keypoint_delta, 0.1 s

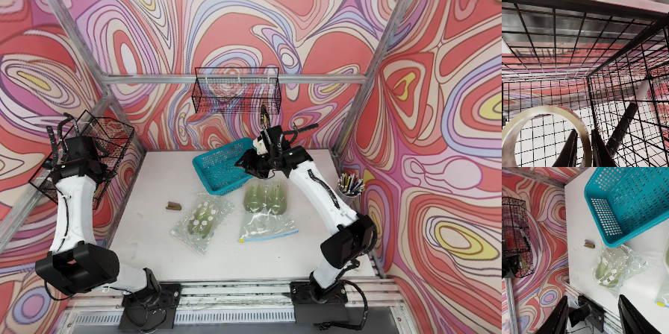R -32 576 474, -71 63 31, 67 75 1, 46. L -573 584 426, -65 69 32, 17 -28 95, 11. Camera 897, 0 77 64, 100 0 0

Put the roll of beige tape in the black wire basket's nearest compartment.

R500500500503503500497497500 L498503498505504499508500520
